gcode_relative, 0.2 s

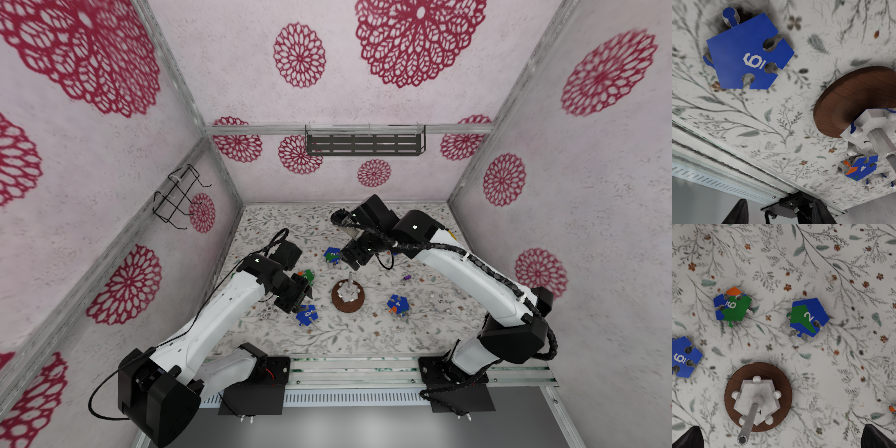R 279 11 282, 38 41 -83, 78 -63 5, 86. L 164 152 150, -4 -40 -92, 84 -51 19, 36. Camera -56 59 799, 64 0 -77, 0 -100 0

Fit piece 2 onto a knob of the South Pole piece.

T1 G91 G1 X23.5 Y7.8 Z-14.7 A-1.9 B1.4 C1.8 S93.8
T2 G91 G1 X0.0 Y0.0 Z0.0 A0.0 B0.0 C0.0 S36.5
